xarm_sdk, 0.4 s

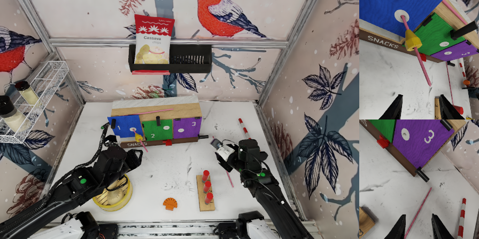R 285 -223 178, 75 34 -58, 62 -65 43, 33. L 246 130 214, 75 -33 -58, 11 -80 59, 46. Camera -116 -31 883, 63 -2 -77, -1 -100 2
right.set_servo_cartesian([284.5, -223.3, 178.3, 143.3, -44.1, 71.2])
right.set_gripper_position(309)
left.set_servo_cartesian([245.9, 129.8, 213.7, 134.1, -34.1, 37.6])
left.set_gripper_position(431)

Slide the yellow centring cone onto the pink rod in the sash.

right.set_servo_cartesian([248.4, -257.1, 141.0, 165.8, -42.2, 41.7])
right.set_gripper_position(300)
left.set_servo_cartesian([266.5, 137.8, 211.6, 112.9, -22.8, 59.0])
left.set_gripper_position(441)
